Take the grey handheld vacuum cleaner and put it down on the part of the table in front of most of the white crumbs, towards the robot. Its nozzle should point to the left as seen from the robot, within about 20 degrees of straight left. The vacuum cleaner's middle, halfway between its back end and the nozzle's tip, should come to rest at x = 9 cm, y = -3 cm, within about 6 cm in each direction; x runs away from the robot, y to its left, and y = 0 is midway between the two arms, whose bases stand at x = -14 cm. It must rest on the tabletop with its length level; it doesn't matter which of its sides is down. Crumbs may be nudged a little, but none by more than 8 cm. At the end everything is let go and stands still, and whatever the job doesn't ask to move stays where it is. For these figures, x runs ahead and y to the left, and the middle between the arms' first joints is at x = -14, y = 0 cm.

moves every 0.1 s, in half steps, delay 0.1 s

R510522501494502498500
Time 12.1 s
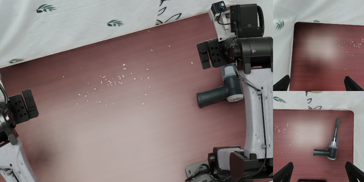C572 R553757358485590541595501531095 L422756320487588545595499530095

R520542504490504497500
R530566505483506494500
R537576510481506494500
R538580512482506492500
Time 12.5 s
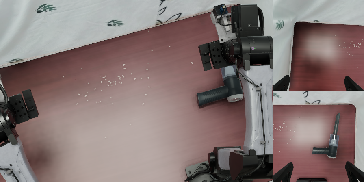C572 R556764358487593535596503529095 L422756320487588545595499530095

R528556511487504494500
R529554509489504494500
R532558510487504494500
R539578509481506494500
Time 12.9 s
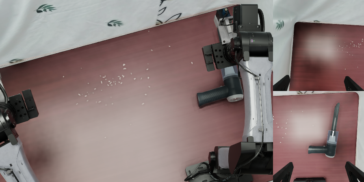C572 R561774359491596528597502525095 L422756320487588545595499530095

R529562507485504495500
R529560507485504493500
R531560508485504493500
R537576508481506494500
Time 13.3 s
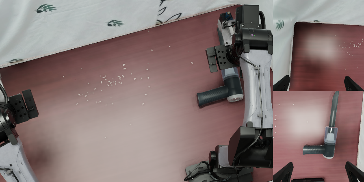C572 R566786361494598519598502521095 L422756320487588545595499530095

R530562504483504494500
R530560504485504495500
R528552503487502496500
R531558502485504495500
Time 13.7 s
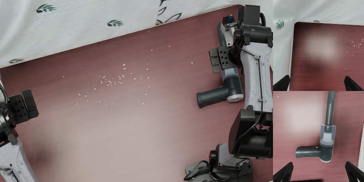C572 R570795362496599512598502518095 L422756320487588545595499530095

R528556498482504496500
R522546497486502498500
R518536495489502496500
R514530494489500496500
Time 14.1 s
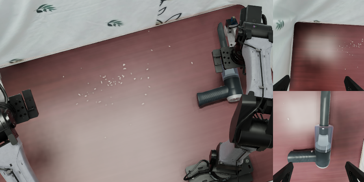C572 R574803364498600506599501515095 L422756320487588545595499530095

R513526492488500498500
R511526491488500498500
R512522489490502499500
R512522489490502499500
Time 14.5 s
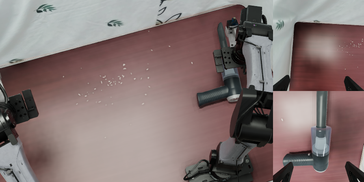C572 R575806364499600504599501515095 L422756320487588545595499530095

R510524489490502499500
R508520488489500501500
R504514487489500501500
R504508487492500499500
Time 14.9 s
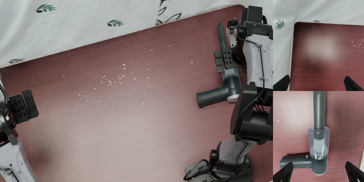C572 R576809365499600502599500514095 L422756320487588545595499530095

R502506486492500499500
R502506486492500499500
R502506486492500499500
R502504486494500500500
R502504488494500500500
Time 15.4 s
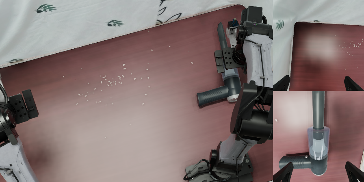C572 R576809365500600501599500514095 L422756320487588545595499530095

R501502490
R499502491
R499500496
hold
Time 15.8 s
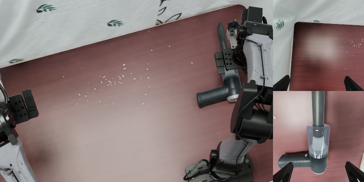C572 R577809363500600499599500513095 L422756320487588545595499530095

hold
hold
hold
R501526498500500500495
R504552495500500500495
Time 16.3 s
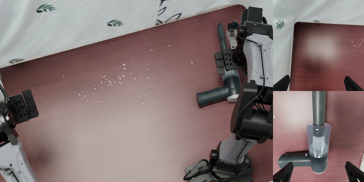C572 R577809363500600499599501514094 L422756320487588545595499530095

R503574497502500501491
R504580506504500499494
R505566518509500499491
R504554527513498498494
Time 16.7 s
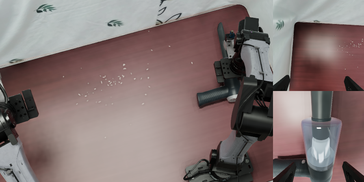C572 R576821359499600493599502513084 L422756320487588545595499530095

R505534529513500498490
R505522525511500499493
R503510522511500499460
R503506516508500501460
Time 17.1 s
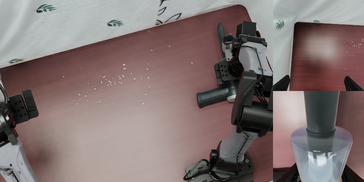C572 R577827360499600496599502514065 L422756320487588545595499530095

R501502511506500500464
R503502511506500500468
R501502511506500500468
R503502511506500500468
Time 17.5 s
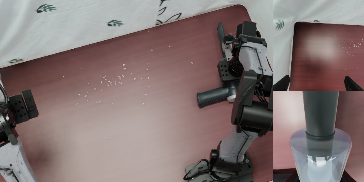C572 R577827360499600496599502514053 L422756320487588545595499530095

R501486509
R501470509
R501444509
R501418511
R500410513506500500490
R499412510507500498490
R499434504
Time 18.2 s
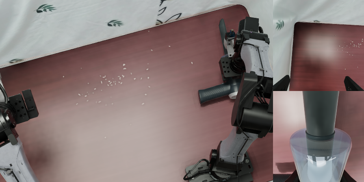C572 R577821362499600497599501514053 L422756320487588545595499530095

R497454497
R497462497
R497464503
R496464505506500500490
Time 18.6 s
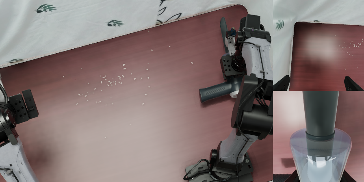C572 R577819361499600495599501514053 L422756320487588545595499530095

R498464508508500501490
R498466508508500501490
R498476508506500500490
R499490504
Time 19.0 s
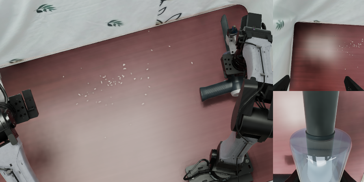C572 R578814362500600499599500514053 L422756320487588545595499530095

hold
hold
hold
hold
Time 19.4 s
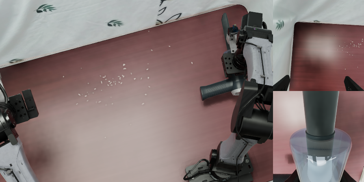C572 R578814362500600499599500514053 L422756320487588545595499530095

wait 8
R490502497500492500490
R480502491500486500490
R460502481500470500490
R442502473500456500490
R431496467500448500490
R431490467502444501490
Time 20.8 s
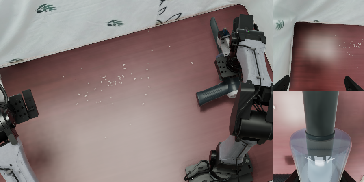C572 R572815360500600497596501527053 L422756320487588545595499530095

R433492468502444501490
R434494464502442501490
R434496464502442501490
R434496464502442501490
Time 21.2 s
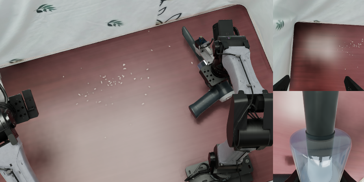C572 R559815354500600498583501556053 L422756320487588545595499530095

R433496466502442501490
R433496466502444501490
R434498464500444500490
R436498465500444500490
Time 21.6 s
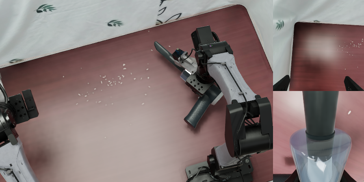C572 R547814350501600499563501578053 L422756320487588545595499530095

R436498463500444500490
R436498463500444500490
R437498461500444500490
R438498463500444500490
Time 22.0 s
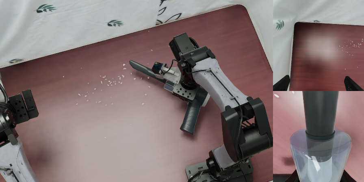C572 R537814346501600499541501591053 L422756320487588545595499530095

R438498463500444500490
R438498465500444500490
R437500467500444500490
R436502471500444500490
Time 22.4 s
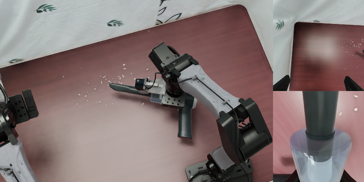C572 R527814340501600499513501599053 L422756320487588545595499530095

R437518475500446500490
R439530480500450500490
R452534485500460500490
R466536489500472500490
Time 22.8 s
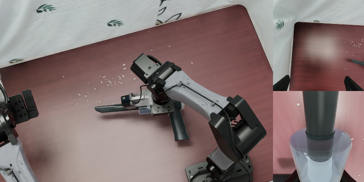C572 R517817336502600499486501599053 L422756320487588545595499530095

R477536493502480501490
R486538491500484500490
R493538489499486497490
R495534490497488497490
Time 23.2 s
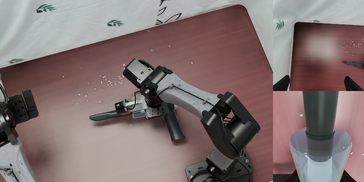C572 R513821335500600501477500597053 L422756320487588545595499530095

R497526491499490497490
R501524490499492497490
R504526489497494497490
R506528489497496497490
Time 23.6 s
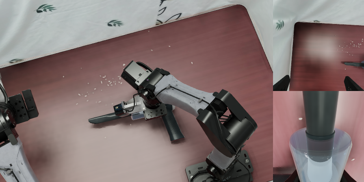C572 R512824335500600501474499597053 L422756320487588545595499530095

R506530489497496497490
R506524489497496497490
R506518489497496497490
R506518489497496497490
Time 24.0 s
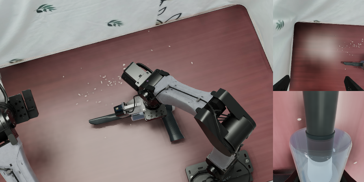C572 R512826335500600501474499597053 L422756320487588545595499530095

R506518489497496497490
R506518489497496497490
R506518489497496497490
R506518489497496497490
R508516488496496494490
R509514490496498494490
R506510494
R506508496
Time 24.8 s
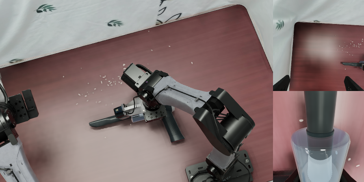C572 R512827334500600500473500596053 L422756320487588545595499530095

R506506496
R506506496
R506506496499498497522
R506506496499498497522
R506506496499500497519
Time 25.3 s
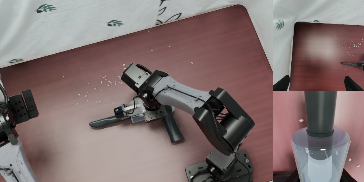C572 R512828334501600500473501596064 L422756320487588545595499530095

R499496502
R498492506
R498492506
R498464506502500501521
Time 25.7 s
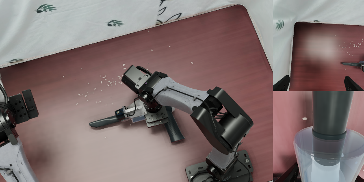C572 R513829333502600498472502596074 L422756320487588545595499530095

R498436506502500501521
R496394505502500501512
R499364502
R508358496
